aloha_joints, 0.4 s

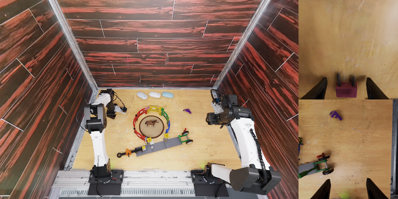R joints -7 71 74 -71 -3 -7, 265 -330 234, 38 0 -92, 0 -100 0, 60. L joints 4 131 101 -60 0 95, 433 341 21, 0 1 -100, -100 1 0, 61. Camera -114 51 911, 62 0 -78, 0 -100 0
[0.078, 2.281, 1.770, -1.046, -0.008, 1.657, 0.64, -0.122, 1.241, 1.299, -1.238, -0.050, -0.121, 0.63]

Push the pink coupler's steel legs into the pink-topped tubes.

[0.071, 2.288, 1.761, -1.033, -0.012, 1.642, 0.64, -0.122, 1.241, 1.299, -1.238, -0.050, -0.121, 0.63]
